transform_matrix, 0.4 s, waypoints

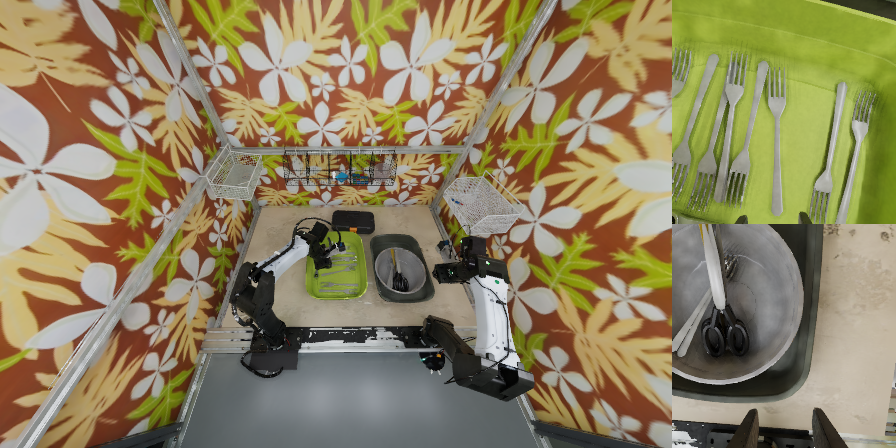R 185 -335 204, 36 3 -93, 8 -100 0, 34. L 284 98 108, 7 -37 -93, -98 -22 1, 33. Camera -119 64 893, 63 0 -78, -1 -100 0
right matrix: 0.931 0.080 0.356 0.185 0.073 -0.997 0.033 -0.335 0.357 -0.004 -0.934 0.204; gripper: 0.034
left matrix: 0.209 -0.975 0.072 0.284 -0.904 -0.221 -0.365 0.098 0.372 0.012 -0.928 0.108; gripper: 0.033

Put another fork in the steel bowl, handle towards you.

right matrix: 0.934 0.078 0.348 0.185 0.076 -0.997 0.019 -0.336 0.349 0.008 -0.937 0.204
left matrix: 0.207 -0.976 0.060 0.292 -0.907 -0.215 -0.362 0.067 0.366 0.020 -0.930 0.032; gripper: 0.034
